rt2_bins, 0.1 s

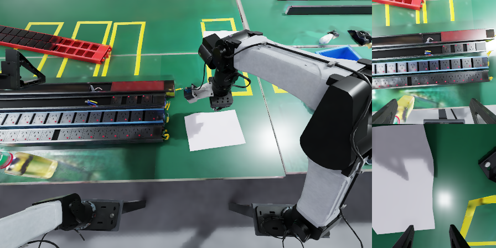R 370 -98 77, 5 -1 -100, 99 9 4, 46. L 269 355 319, 47 1 -88, -1 -100 -2, 95. Camera 59 1 563, 42 2 -91, 3 -100 -1

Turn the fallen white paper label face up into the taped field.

0 128 130 127 128 130 131 132 128 128 128 128 128 128 0
